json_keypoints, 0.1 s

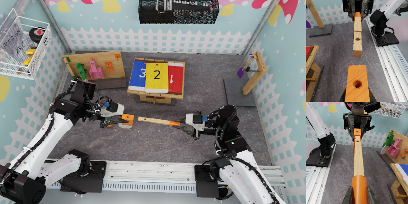R 137 -97 255, 12 99 -11, 98 -10 18, 19. L 154 97 253, -4 -92 -40, -99 8 -10, 20. Camera -139 -19 922, 48 2 -87, 4 -100 0
{"right": {"points": [123.4, -215.3, 268.4, 118.5, -95.0, 251.9, 156.3, -98.7, 258.9]}, "left": {"points": [158.6, 206.9, 300.1, 134.6, 98.5, 250.5, 174.1, 95.2, 254.6]}}

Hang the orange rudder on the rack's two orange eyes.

{"right": {"points": [123.0, -216.0, 262.1, 126.6, -96.7, 246.1, 146.3, -98.6, 249.0]}, "left": {"points": [157.6, 208.2, 307.0, 141.7, 97.6, 262.2, 161.5, 95.7, 264.4]}}
